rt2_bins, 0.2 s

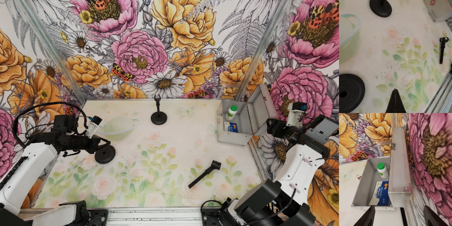R 309 -533 287, 86 -15 -49, -20 -98 -6, 71. L 269 221 192, 36 -62 -70, -53 -75 39, 0. Camera -68 -61 797, 65 -1 -76, -1 -100 0

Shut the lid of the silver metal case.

0 130 128 127 128 128 128 70 128 128 128 128 128 128 255
